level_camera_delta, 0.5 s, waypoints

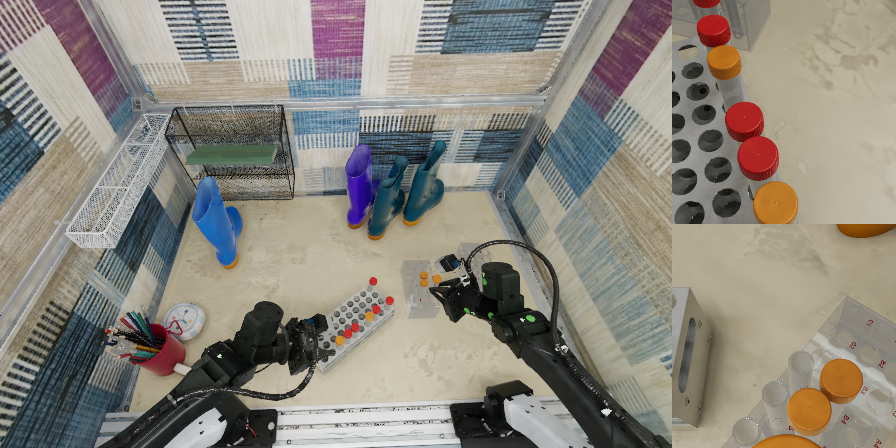R 242 733 379, -51 60 62, 78 1 63, 15. L -33 735 247, 81 52 26, 30 0 -95, 42. Camera 887, -1 78 63, 100 1 0

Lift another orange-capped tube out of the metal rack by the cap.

R496500505503499501495 L525515515501497499501
